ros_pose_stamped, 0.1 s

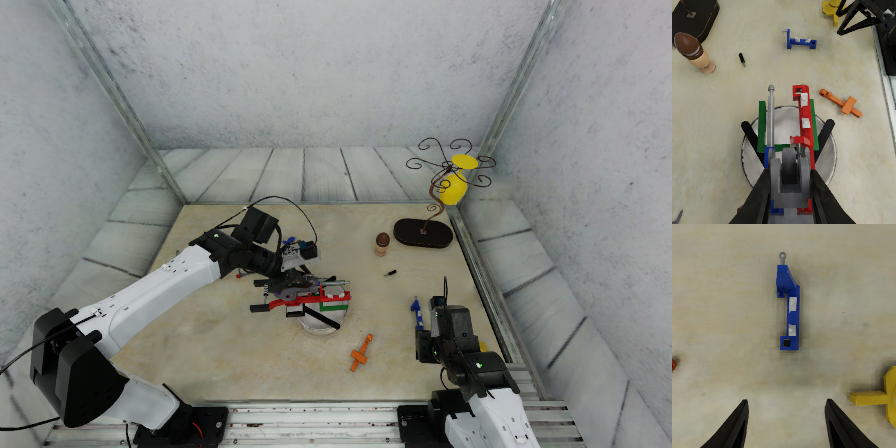R 167 -298 82, 49 -1 -87, -5 -100 -1, 56. L 276 15 207, 5 -71 -70, -100 -7 1, 24. Camera -55 -55 792, 66 -1 -75, -1 -100 0
right_pose: {position: {x: 0.1671, y: -0.2982, z: 0.0820}, orientation: {x: 0.967, y: -0.025, z: 0.252, w: 0.001}}
right_gripper: {position: 0.0559}
left_pose: {position: {x: 0.2759, y: 0.0150, z: 0.2070}, orientation: {x: 0.677, y: -0.626, z: 0.281, w: 0.267}}
left_gripper: {position: 0.0243}

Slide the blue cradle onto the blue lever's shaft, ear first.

right_pose: {position: {x: 0.1789, y: -0.3022, z: 0.0722}, orientation: {x: 0.962, y: -0.038, z: 0.270, w: 0.008}}
right_gripper: {position: 0.0558}
left_pose: {position: {x: 0.2758, y: 0.0150, z: 0.2071}, orientation: {x: 0.677, y: -0.626, z: 0.281, w: 0.267}}
left_gripper: {position: 0.0000}
